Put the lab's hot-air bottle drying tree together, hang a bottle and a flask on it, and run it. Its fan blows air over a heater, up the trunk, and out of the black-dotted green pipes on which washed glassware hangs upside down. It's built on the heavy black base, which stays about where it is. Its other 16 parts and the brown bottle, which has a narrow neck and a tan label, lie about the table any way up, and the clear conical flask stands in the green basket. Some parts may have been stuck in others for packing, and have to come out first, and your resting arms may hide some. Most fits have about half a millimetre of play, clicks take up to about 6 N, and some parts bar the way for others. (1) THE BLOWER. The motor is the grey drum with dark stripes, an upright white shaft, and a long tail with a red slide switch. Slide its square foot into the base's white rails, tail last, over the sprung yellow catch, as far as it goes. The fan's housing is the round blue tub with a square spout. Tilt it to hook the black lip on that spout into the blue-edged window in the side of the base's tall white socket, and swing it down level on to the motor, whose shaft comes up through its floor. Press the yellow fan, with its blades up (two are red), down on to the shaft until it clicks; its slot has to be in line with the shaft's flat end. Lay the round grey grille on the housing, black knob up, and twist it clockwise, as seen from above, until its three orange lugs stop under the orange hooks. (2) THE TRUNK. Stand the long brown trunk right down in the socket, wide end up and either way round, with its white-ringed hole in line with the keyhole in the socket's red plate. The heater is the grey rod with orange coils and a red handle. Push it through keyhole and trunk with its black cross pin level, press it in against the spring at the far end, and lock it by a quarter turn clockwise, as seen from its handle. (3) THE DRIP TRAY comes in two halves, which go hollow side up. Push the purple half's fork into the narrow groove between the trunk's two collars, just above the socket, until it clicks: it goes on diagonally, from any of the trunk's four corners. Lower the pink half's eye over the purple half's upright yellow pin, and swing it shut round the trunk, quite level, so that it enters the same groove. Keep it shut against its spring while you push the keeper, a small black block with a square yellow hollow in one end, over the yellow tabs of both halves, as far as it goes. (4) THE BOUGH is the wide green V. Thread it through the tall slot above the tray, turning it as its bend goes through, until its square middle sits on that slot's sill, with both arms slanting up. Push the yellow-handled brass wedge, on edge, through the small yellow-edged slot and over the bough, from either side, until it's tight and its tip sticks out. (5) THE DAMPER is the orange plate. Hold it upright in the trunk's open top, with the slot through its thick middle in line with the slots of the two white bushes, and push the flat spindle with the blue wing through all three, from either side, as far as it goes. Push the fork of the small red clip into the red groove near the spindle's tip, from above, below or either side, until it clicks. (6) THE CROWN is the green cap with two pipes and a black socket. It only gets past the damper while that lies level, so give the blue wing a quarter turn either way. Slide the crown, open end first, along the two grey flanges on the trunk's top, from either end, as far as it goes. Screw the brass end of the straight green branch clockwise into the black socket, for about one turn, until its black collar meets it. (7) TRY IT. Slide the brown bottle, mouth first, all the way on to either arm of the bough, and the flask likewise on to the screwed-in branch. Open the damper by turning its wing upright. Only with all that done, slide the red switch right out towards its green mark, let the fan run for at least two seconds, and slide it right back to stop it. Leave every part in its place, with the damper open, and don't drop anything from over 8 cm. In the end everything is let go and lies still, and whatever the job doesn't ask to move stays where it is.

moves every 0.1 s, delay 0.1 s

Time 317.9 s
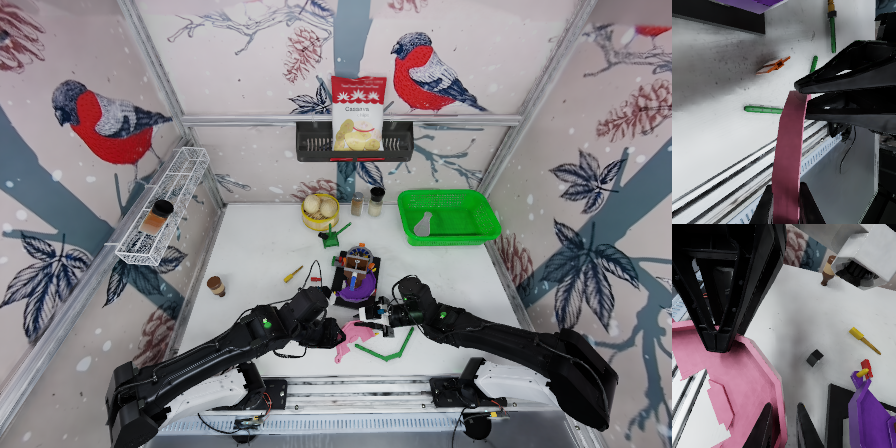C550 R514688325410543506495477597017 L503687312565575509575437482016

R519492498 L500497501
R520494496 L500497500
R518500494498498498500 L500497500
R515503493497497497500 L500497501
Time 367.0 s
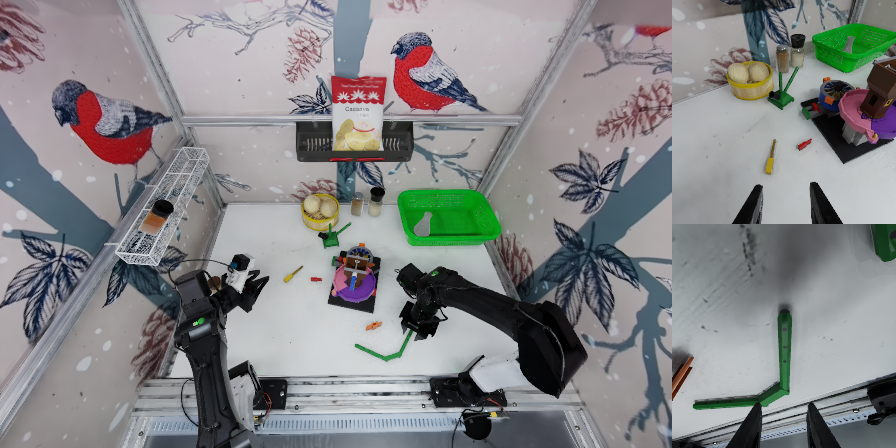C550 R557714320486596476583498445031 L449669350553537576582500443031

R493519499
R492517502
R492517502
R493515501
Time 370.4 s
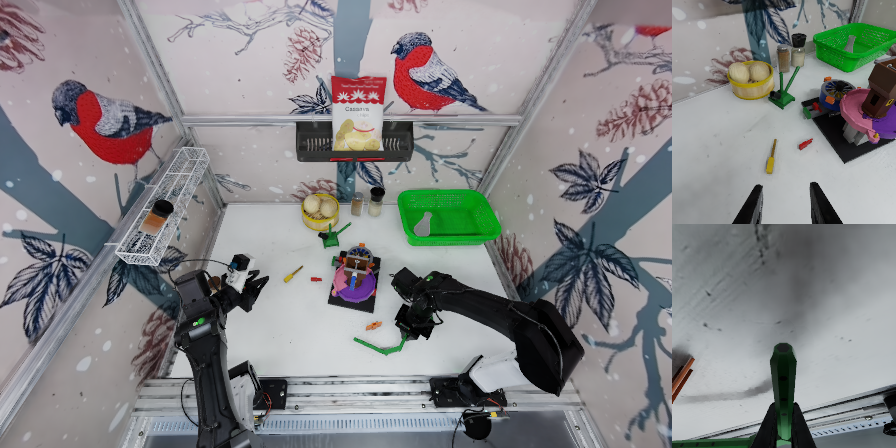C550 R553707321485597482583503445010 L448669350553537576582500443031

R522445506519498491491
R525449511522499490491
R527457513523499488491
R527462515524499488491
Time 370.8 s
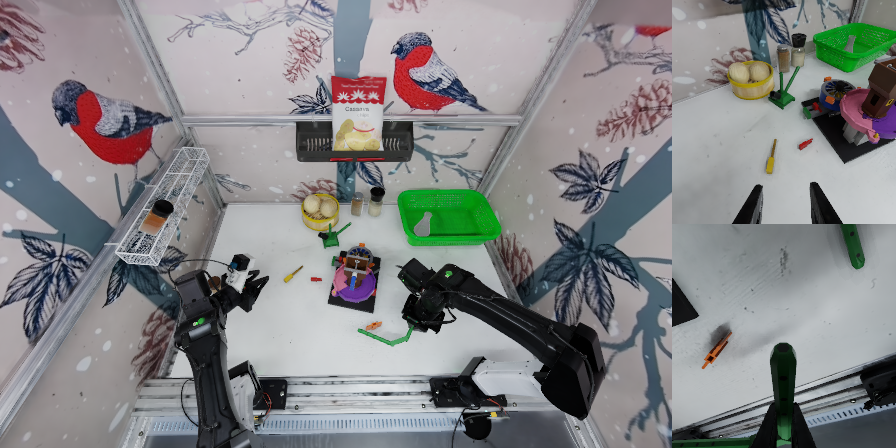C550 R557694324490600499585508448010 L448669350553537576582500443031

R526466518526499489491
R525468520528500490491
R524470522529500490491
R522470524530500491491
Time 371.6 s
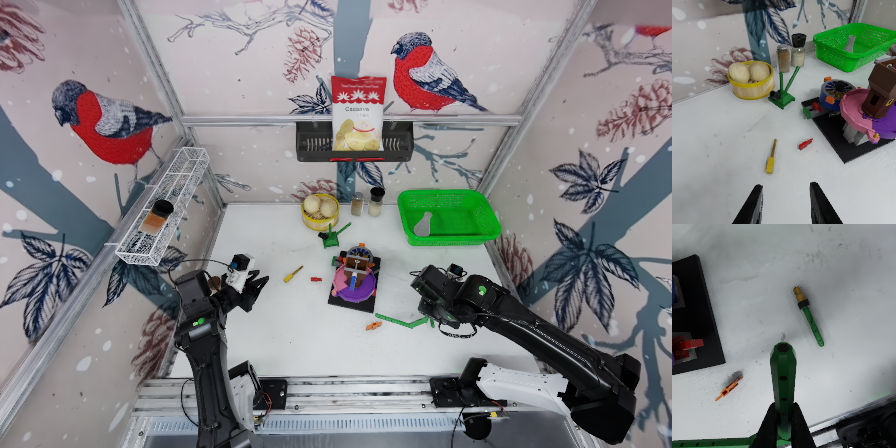C550 R568678333507588547590515458010 L448669350553537576582500443031

R520473527531499491491
R519472527532499491491
R515472528532498491491
R511473527533498491491
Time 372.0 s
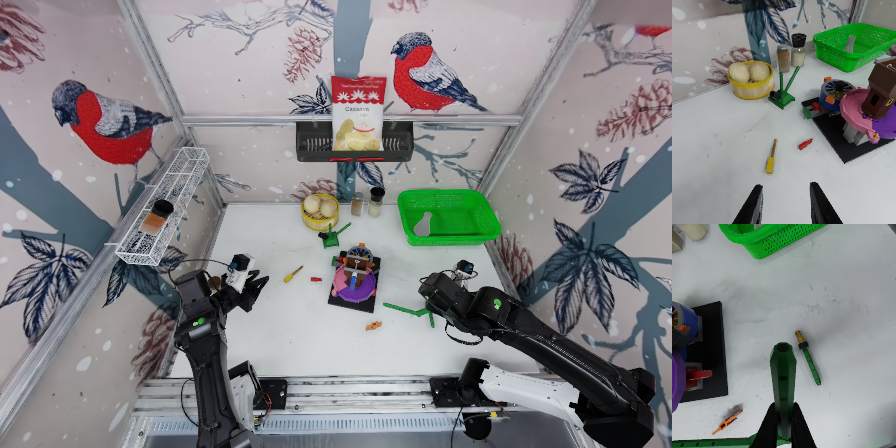C550 R573674338513573567592516465010 L448669350553537576582500443031

R503475527533498492491
R497477526533499492491
R489481525531500494491
R486482523529501496491
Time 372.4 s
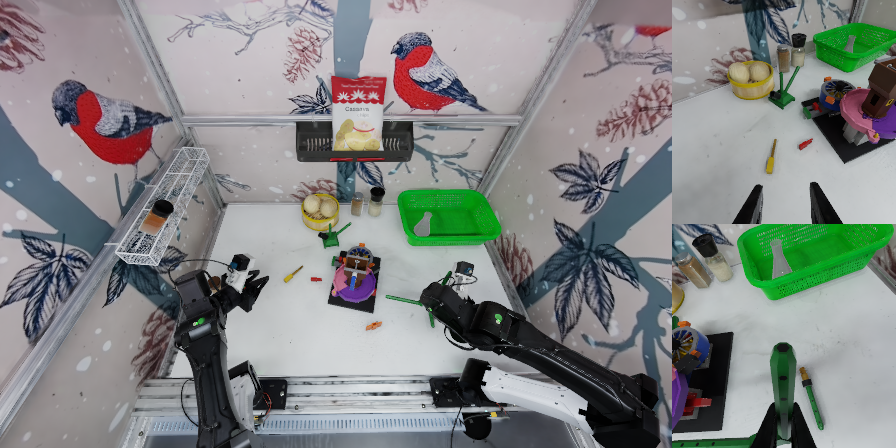C550 R572673343515556581595514474010 L448669350553537576582500443031

R486482519525502499491
R488482516522502500491
R490483513519503501491
R492485510517503502491
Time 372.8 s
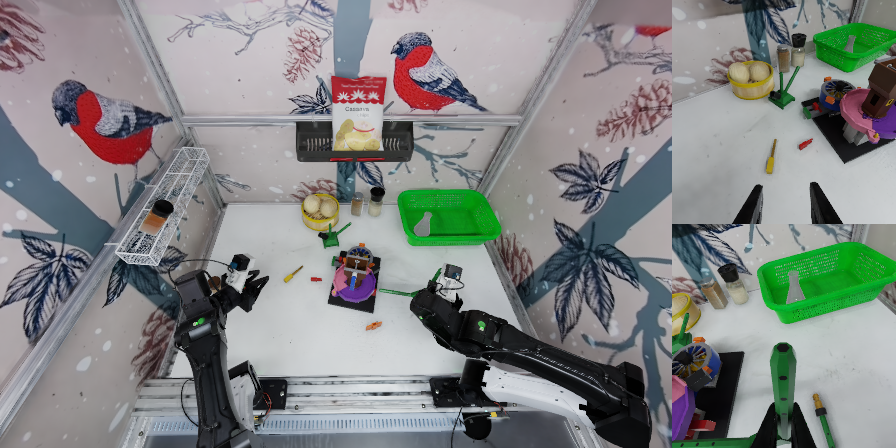C550 R568673347515542590597513478010 L448669350553537576582500443031

R496484508514503503491
R497485507513503503491
R497487506512503502491
R495490506512502501491
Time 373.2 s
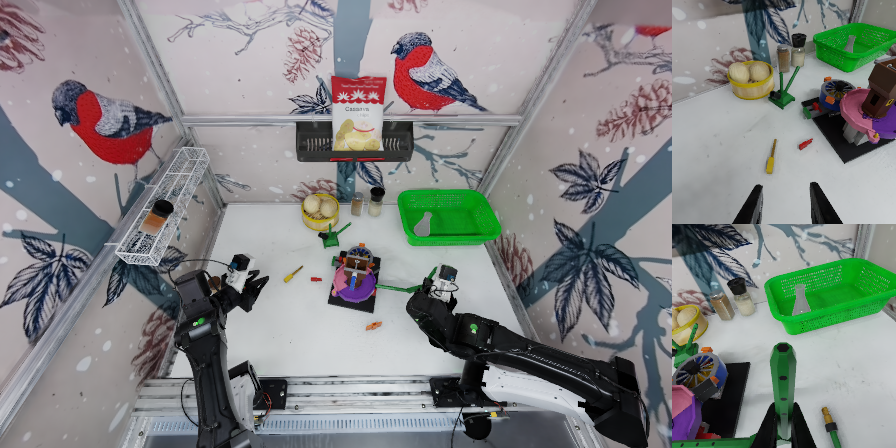C550 R565673349515534593597513480010 L448669350553537576582500443031

R495491505511502501491
R498489504510502503491
R500486503508503504491
R502486502507503504491
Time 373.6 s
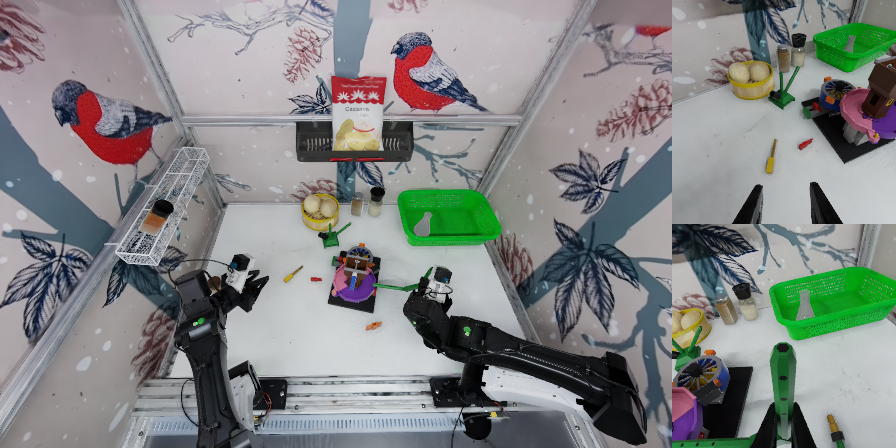C550 R563673349515530594597513481010 L448669350553537576582500443031

R503488501506503503491
R503488501506503503491
R503489501506503503491
R503491501505502503491
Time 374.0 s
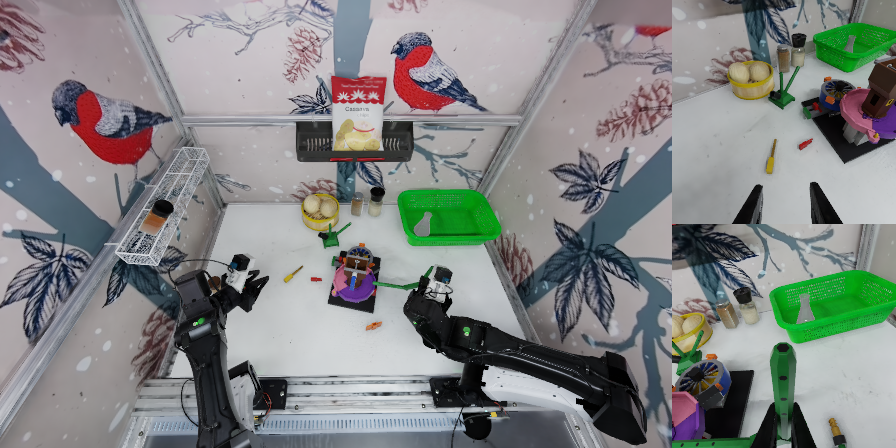C550 R563672350516528595597514480010 L448669350553537576582500443031

R502494500503501502491
R502497500
hold
hold
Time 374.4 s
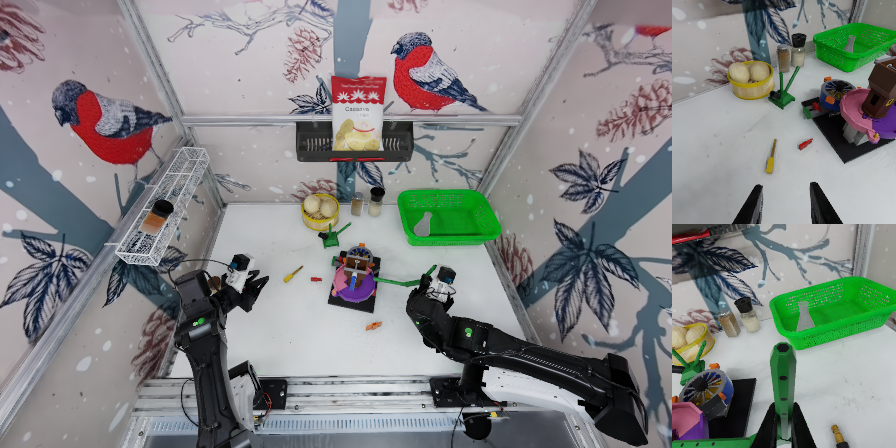C550 R564670350516525595596517479010 L448669350553537576582500443031

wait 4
R495503501
R490505503499501501491
R486506504
R484504504
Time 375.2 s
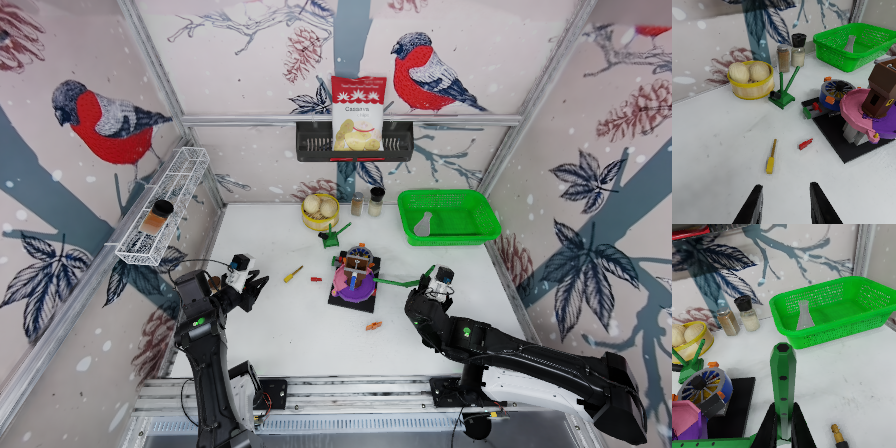C550 R562674350517527595597512479010 L448669350553537576582500443031

R487497503502501504491
R488490504503502507491
R488489504503502507491
R489490504503502506491
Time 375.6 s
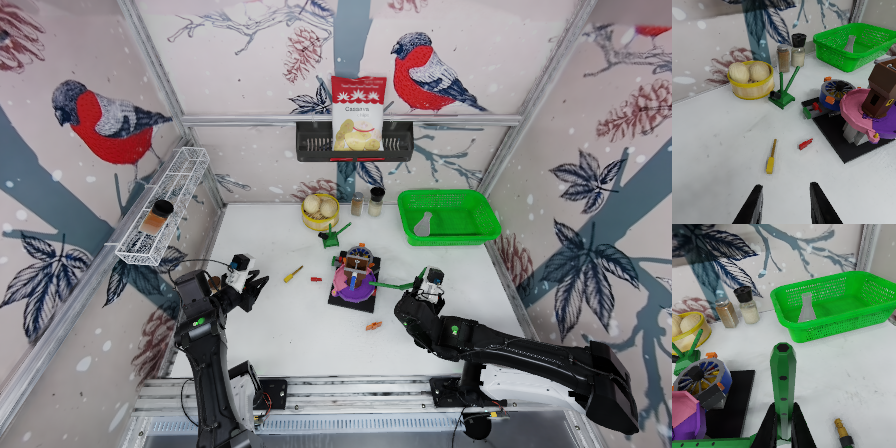C550 R559675351517528595597513479010 L448669350553537576582500443031

R490491503503501505491
R490491503503501505491
R489491504502501504491
R488490504502501504491
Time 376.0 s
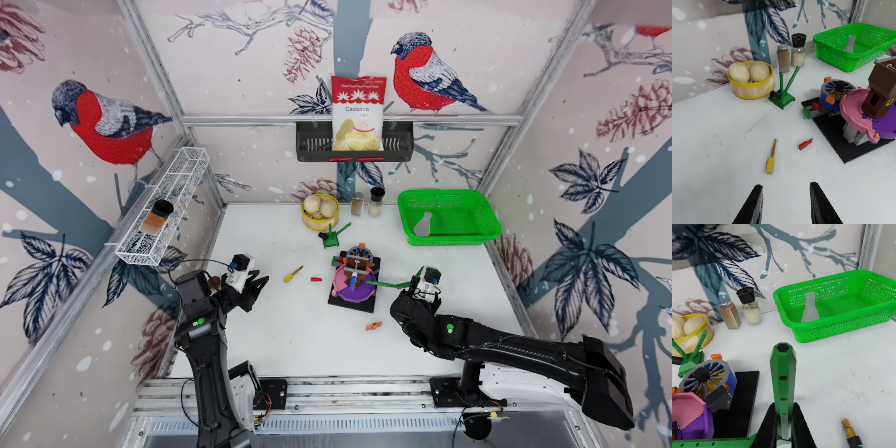C550 R558675351517527595597513479010 L448669350553537576582500443031

R491490503502501504491
R494490502502501504491
R496491501502501504491
R496491501502501504491
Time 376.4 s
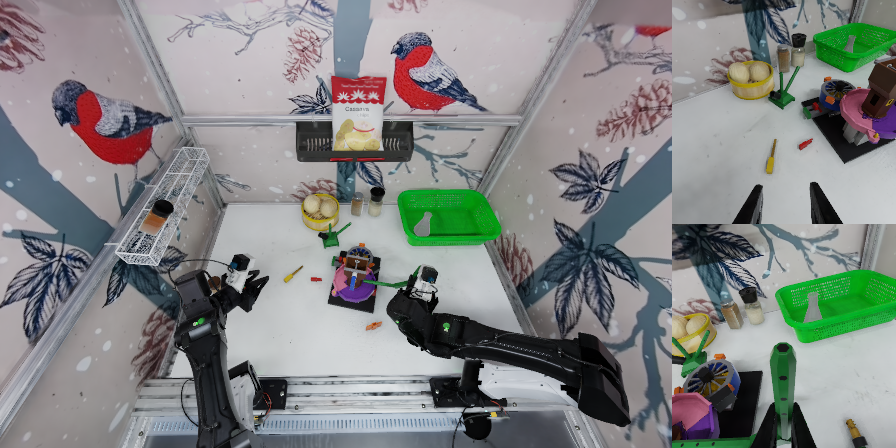C550 R556675352517527595597514479010 L448669350553537576582500443031

R496491502502501504491
R496491502502501504491
R497493501502501503491
R498496501
hold
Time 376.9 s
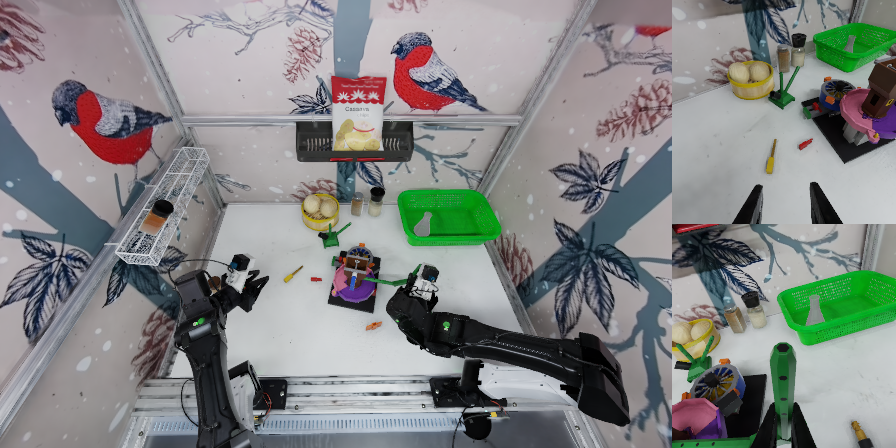C550 R556673352517526595596517479010 L448669350553537576582500443031

hold
hold
hold
hold
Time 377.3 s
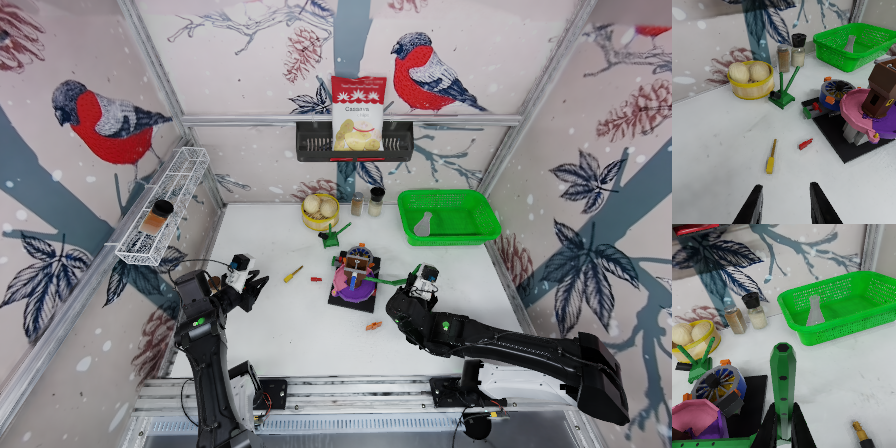C550 R555673352517526595596517478010 L448669350553537576582500443031

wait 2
R498500500
R495500500
R493500500
R493501500
R492502500
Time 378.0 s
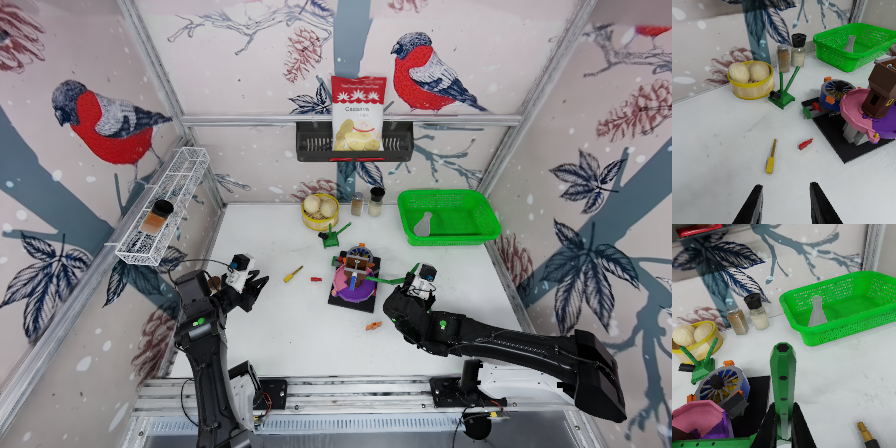C550 R553672353517526595596518478010 L448669350553537576582500443031

R490502500
R488501501
R488501501
R493502501
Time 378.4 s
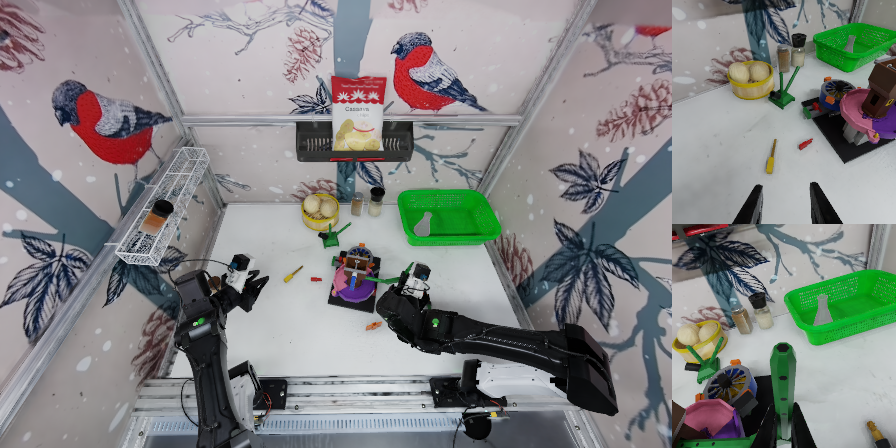C550 R549672354516526595596519479010 L448669350553537576582500443031

R495502500
R495502500
R496502500
R496502500
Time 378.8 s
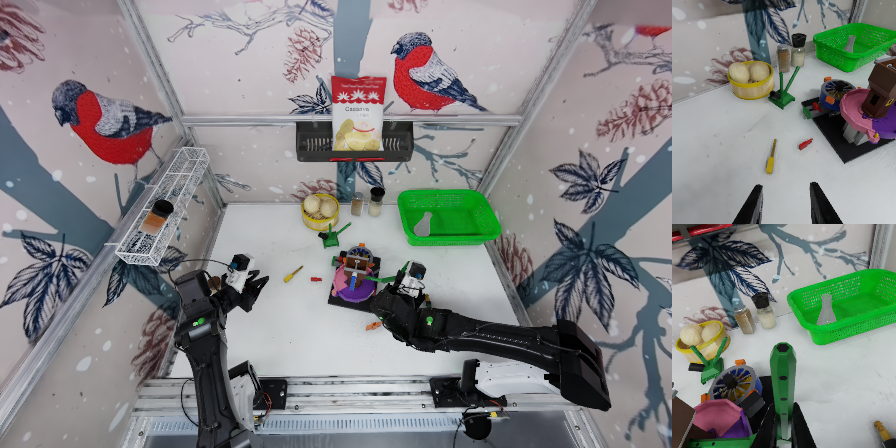C550 R547672354516526595596519479010 L448669350553537576582500443031

R496502499
R494502500
R494502500
R497503499
